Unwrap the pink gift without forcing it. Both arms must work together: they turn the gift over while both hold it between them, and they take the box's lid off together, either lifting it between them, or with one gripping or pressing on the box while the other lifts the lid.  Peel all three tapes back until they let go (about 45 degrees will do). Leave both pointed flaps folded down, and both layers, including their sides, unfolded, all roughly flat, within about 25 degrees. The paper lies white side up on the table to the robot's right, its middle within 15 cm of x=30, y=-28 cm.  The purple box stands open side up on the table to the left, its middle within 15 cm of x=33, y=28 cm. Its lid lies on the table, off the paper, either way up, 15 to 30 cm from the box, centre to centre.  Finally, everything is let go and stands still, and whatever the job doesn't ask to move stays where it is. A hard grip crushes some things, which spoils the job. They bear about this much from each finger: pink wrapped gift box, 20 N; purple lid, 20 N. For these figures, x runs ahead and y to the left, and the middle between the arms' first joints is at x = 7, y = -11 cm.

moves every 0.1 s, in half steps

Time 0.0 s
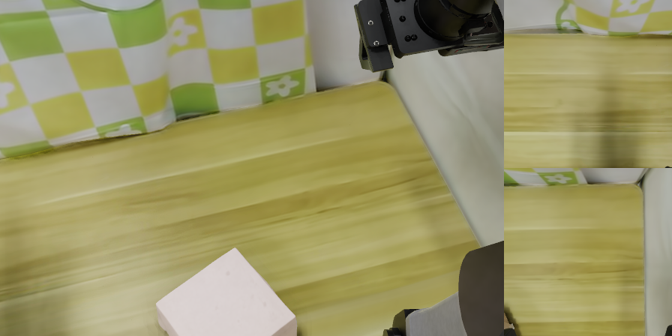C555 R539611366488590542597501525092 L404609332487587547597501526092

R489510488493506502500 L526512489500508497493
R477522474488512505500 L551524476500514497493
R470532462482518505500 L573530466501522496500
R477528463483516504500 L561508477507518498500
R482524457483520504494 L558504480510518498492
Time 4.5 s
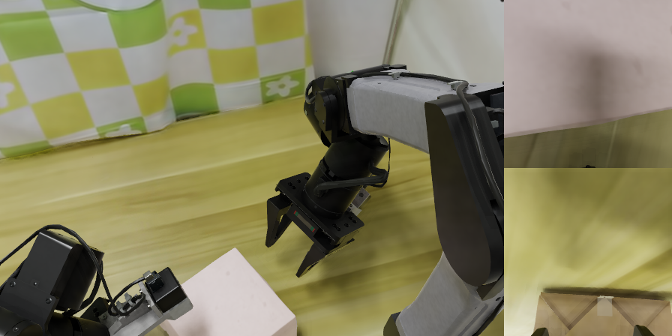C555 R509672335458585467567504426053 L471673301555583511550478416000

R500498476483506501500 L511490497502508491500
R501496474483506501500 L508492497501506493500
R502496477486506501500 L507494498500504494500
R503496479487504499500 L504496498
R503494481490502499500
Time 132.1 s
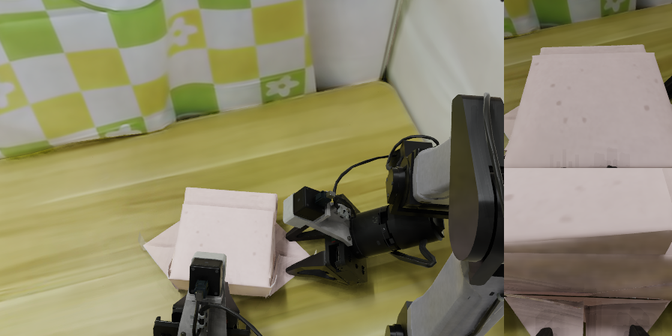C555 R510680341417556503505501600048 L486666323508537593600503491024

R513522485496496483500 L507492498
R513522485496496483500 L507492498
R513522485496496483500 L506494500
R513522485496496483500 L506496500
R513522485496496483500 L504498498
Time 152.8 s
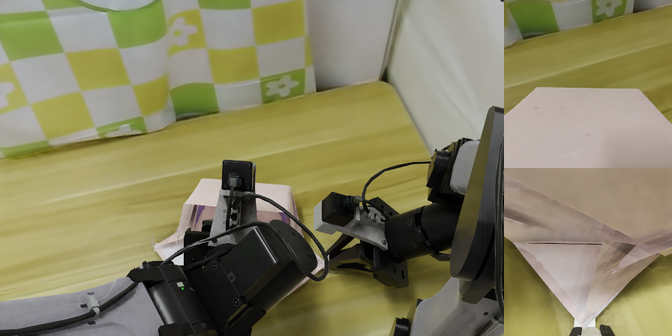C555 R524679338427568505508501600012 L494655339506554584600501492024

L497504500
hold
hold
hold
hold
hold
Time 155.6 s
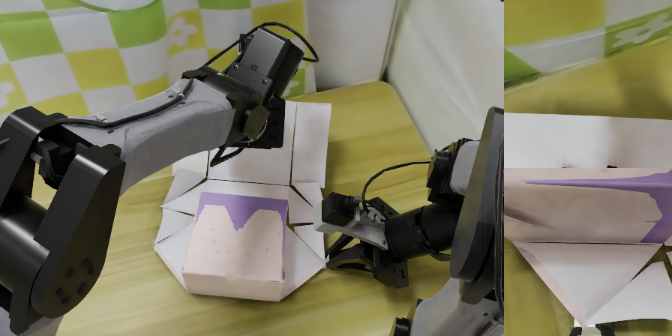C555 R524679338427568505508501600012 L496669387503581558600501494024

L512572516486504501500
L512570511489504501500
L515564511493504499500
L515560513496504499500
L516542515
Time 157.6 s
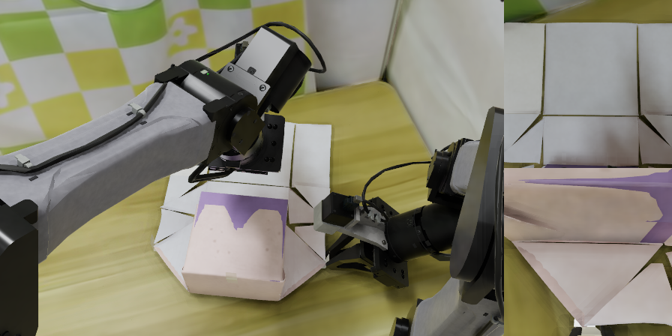C555 R524679338427568506508500600012 L494654364505586550600500490024

L496490421496496502500
L493498421496494502500
L493502421496494502500
L491504423496494502500
L494504417497494503505
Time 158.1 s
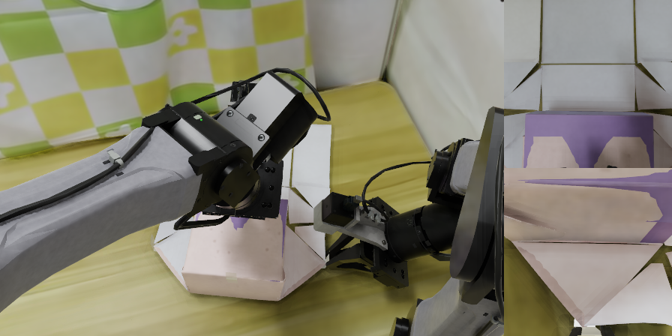C555 R524679338427568506508500600012 L494653347505588547599500490025

L494506417499494501505
L491512414497494503500
L491508441497494503500
L490508451499492501500
L491510457500492503500
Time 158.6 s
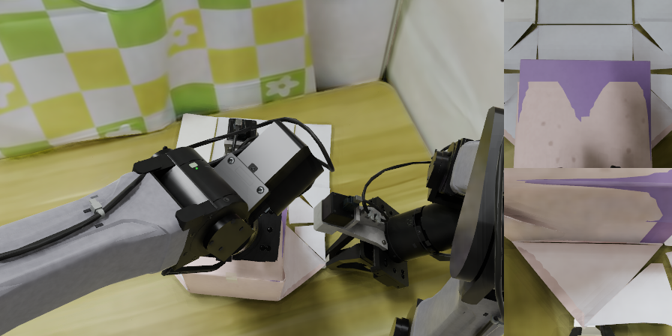C555 R524679338427568506508500600012 L493655335505588546599500490029

L490514451499494504500
L495508458
L494504465500494503500
L493504469500494503500
L491504471500494503500
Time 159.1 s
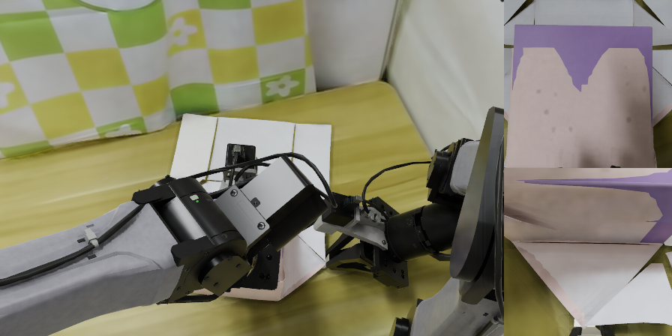C555 R524679338427568506508500600012 L493657329505589546600499490029

L490506472500496503500
L490504472500496506500
L491504474
L495502479
L491502484500496503500
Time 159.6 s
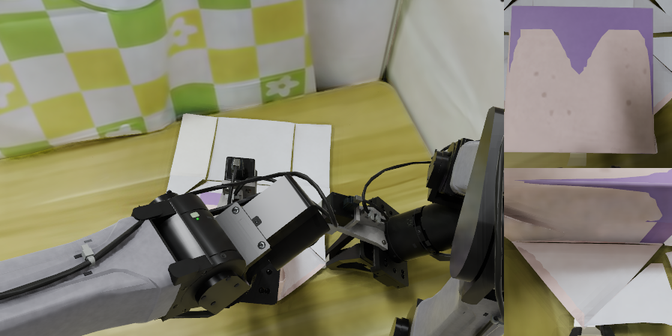C555 R523679338427568506508500600012 L493658326505589546600499491029

L491500489
L491500489
L494498492
L494500492
L494500492
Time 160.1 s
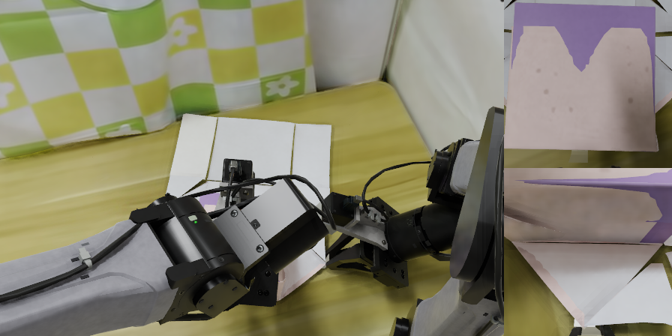C555 R523679338427568506508500600012 L493658325505588546600499492029

L494500495
L496500496
L496500499
hold
hold
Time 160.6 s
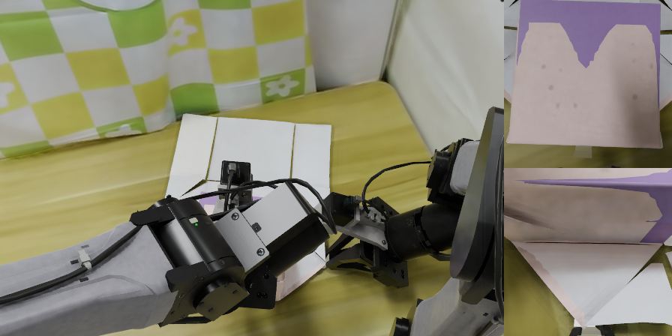C555 R523679338427568506508500600012 L492658324503589546600500492029

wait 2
L497512500500502500500
L493520502500504500500
L493524502500506500500
L502516510503506497500
L514510515505506494500
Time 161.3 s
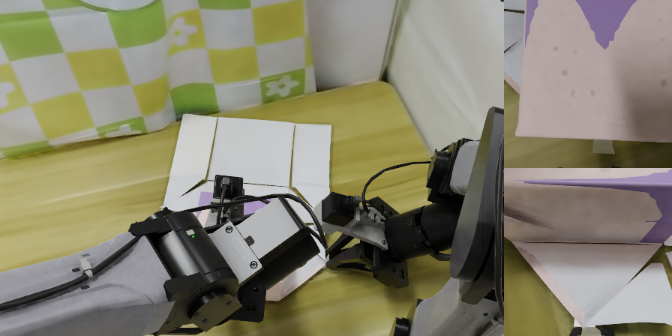C555 R523679338427568506508500600012 L488662322500590544600504492029

L518508516504506493500
L517510518504506493500
L515510516504504493500
L515512516503504494500
L515512516503504494500
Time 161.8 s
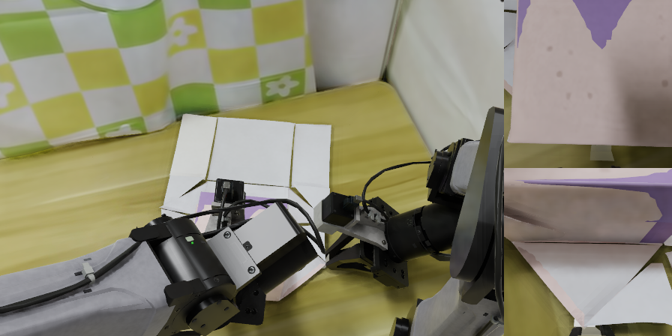C555 R523679338427568506508501600012 L489664323501589545599503491029

L515508516503504494492
L514508515503502494492
L514506515501502496489
L512506514501502496494
L512506514
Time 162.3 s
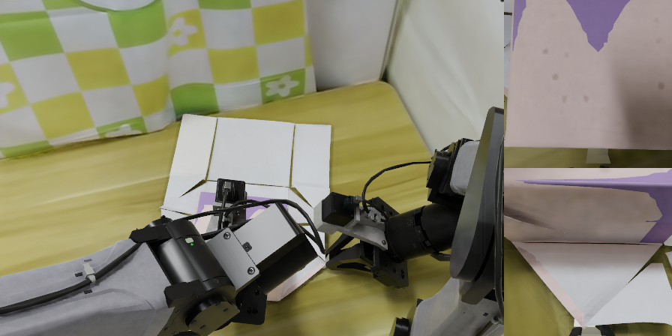C555 R523679338427568506508501600012 L489664323502589546599502490016

L511506512
L509506511
L509506505
L506506500499502499493
L503504497499502499493
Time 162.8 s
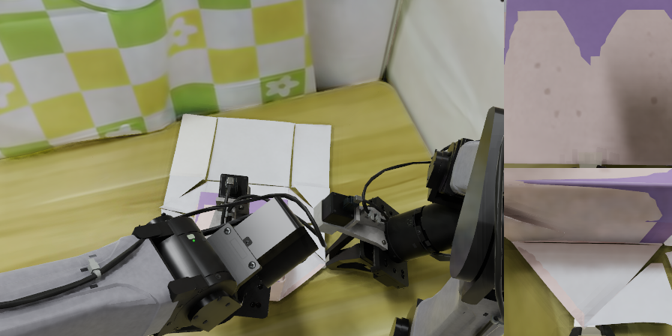C555 R523679338427568506508501600012 L491664325504588547599501490010

L500502497
L497502495
L497502495
L496502496
L496502496
L497502497
L497500497
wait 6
L499494499496500502500
L500490500490500502500
L502488504492500500519
L503486508494500500519
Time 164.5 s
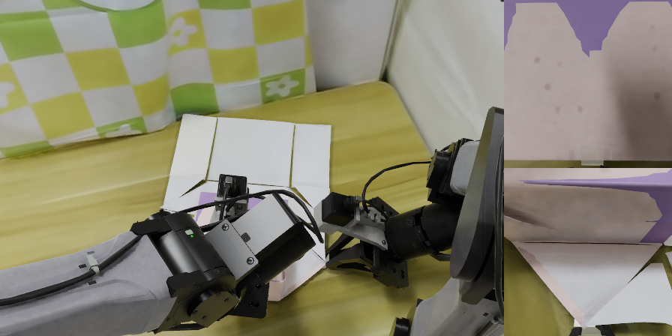C555 R523679338427568506508501600012 L490665324505590544599500489021

L508492512497500500511
L509500516
L509500516
L511498515
L511500515
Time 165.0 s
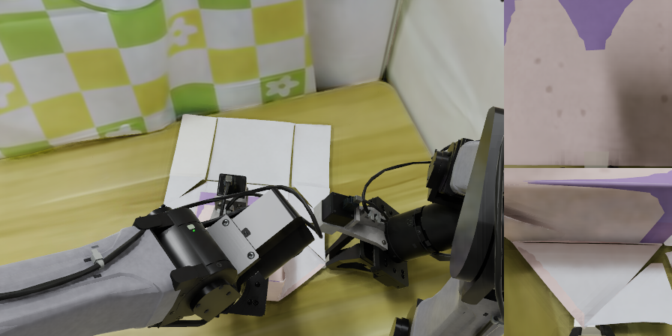C555 R523679338427568506508500600012 L490666325504591542599501489026

L511500515
L511502515
L511502515503500500496
L511502515
L511502515
L508500515
L506500514
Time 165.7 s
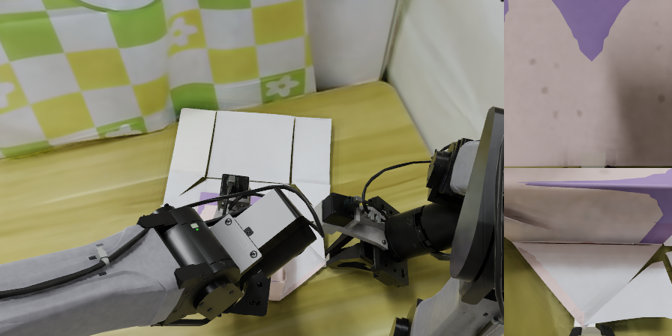C555 R524679338427568506507499600012 L490666325504591541599501489023

L506498514
R500500497 L505496512504498498493
L505496512504498498493
R500500497 L503496511
R501500496 L501498511
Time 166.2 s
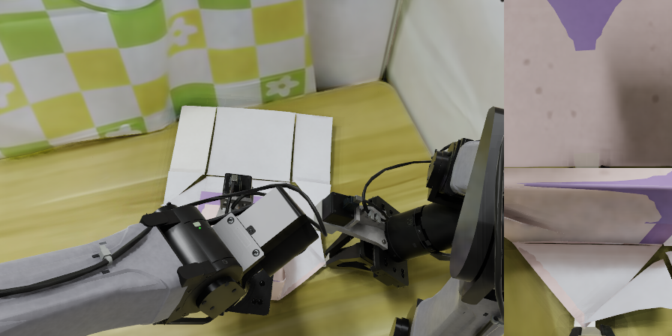C555 R524679338427568506508499600012 L491666325504591541599501488016

R501500496 L499498510
R500500497 L501496511
R500500497 L501496511506498500495
R500500497 L499498510506498500495
R500500497 L499498510
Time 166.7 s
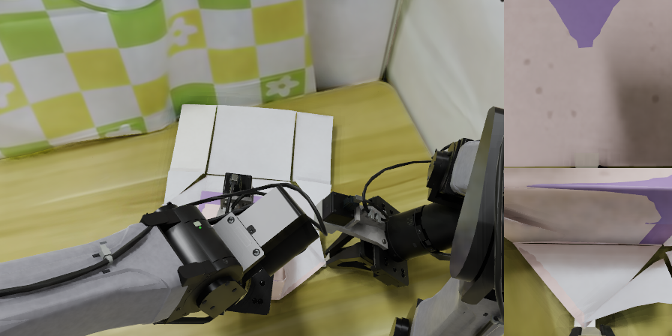C555 R524679338427568506508499600012 L491666325504591541599501488013

R500500494 L499498510
R500500494 L499498510
R498500496 L499498510
R498500496 L500498508503498500495
R500500494 L500498508503498500495
R500500494 L499498507
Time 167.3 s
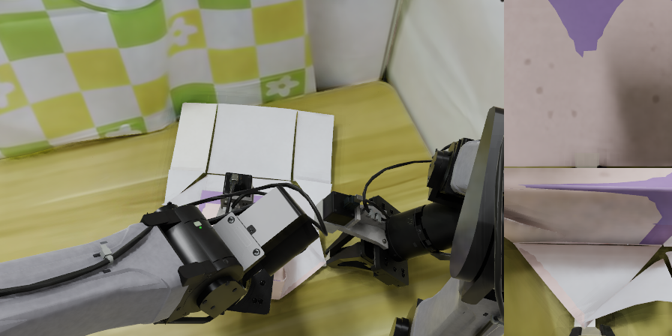C555 R524679339427568507508499600012 L491666325504591541599501488013

R498500496 L499498507503498500505
R500500494 L499498507
R500500494 L499498507
R500500494 L499498507
R498500496 L499498507
R500502494 L499498507
R500502494 L499498507
R498502496 L499498507
R498502496 L499498507
R498502496 L500498506
R498502496 L500498506
R498502496 L499498507
R500502497 L499498507
R500502497 L500498506
L500498506
L499498501508498500500
L498500496515498498500
L496500486527498497500
L496500478537498495500
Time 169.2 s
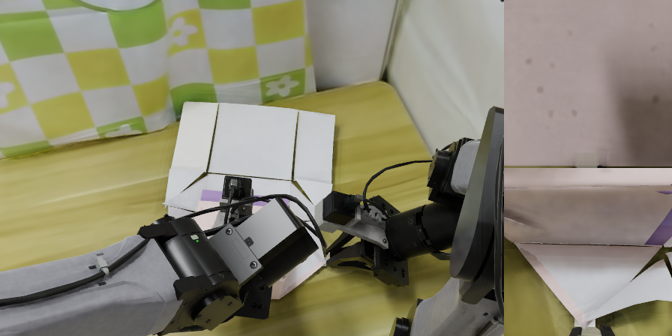C555 R524679338427568506508500600012 L491666325505587549599501488013

L494500471535498497500
L492502466528498496500
L491502465520498496500
L490502464513500498500
L489504461510500498500
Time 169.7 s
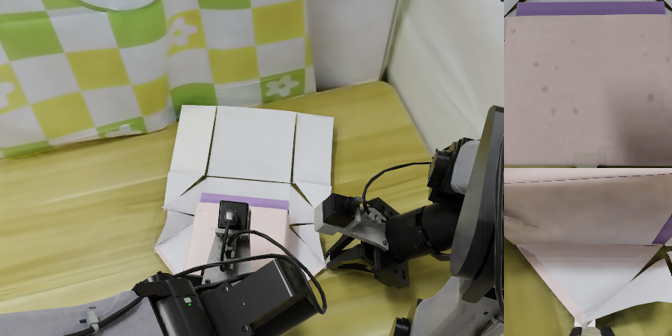C555 R524679337427568505507501600012 L491666324506575566599501490013

R500500503 L489508458508500500500
R500498506 L488510457508502500500
R500498506 L488510462
R500498506 L490510467
R500498506 L488510471493502499500
